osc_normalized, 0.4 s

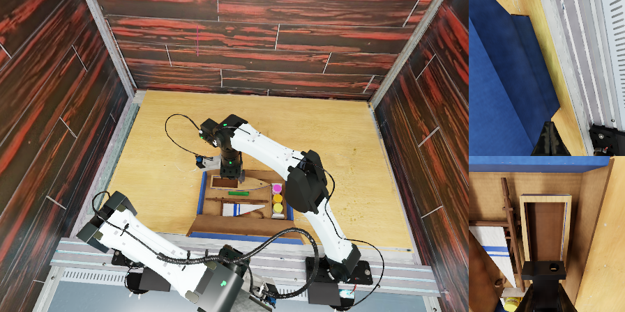R 269 46 110, -1 -5 -100, 100 2 -1, 20. L -23 15 211, 56 -18 -81, -75 32 -58, 0. Camera -159 16 883, 55 3 -84, 7 -100 1

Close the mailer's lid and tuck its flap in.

[0.000, 0.000, 0.000, 0.000, 0.000, 0.000, 0.86, 0.002, 0.001, 0.000, 0.002, -0.005, 0.003, 1.00]
